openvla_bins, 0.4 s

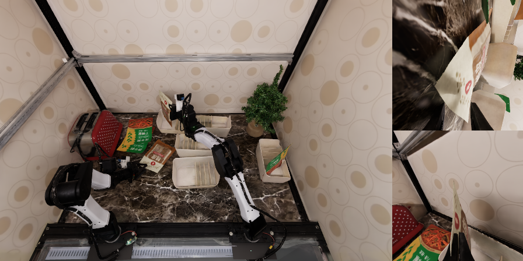R -145 -143 971, -63 -59 50, 75 -32 57, 3. L -288 208 946, 69 -13 71, 35 -80 -48, 31. Camera 889, 0 -63 -78

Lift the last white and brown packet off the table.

138 139 153 118 122 134 0 138 126 132 127 129 132 61
